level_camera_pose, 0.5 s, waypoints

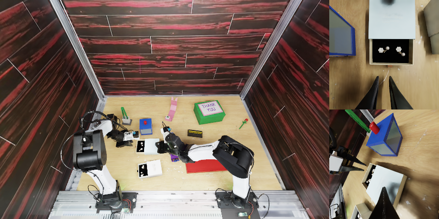R -57 826 409, -71 52 47, 70 61 38, 0. L -220 845 425, 48 88 3, 2 3 -100, 24. Camera 883, -1 77 64, 100 1 0
R486706352429552547570561538000 L445711356548588503502503400024

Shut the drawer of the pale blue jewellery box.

R485704352428550548568562538000 L447712353550587500501499400023
